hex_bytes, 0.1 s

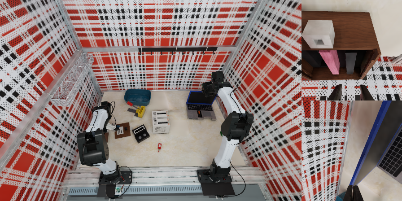R 402 672 683, -6 74 67, 22 67 -71, 0. L -357 773 388, -50 86 -8, 14 -1 -99, 24. Camera 896, 0 76 65, 100 0 0

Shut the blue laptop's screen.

8447FE88082583987FFFF7FC7FC7FC8087FF7FBBFF
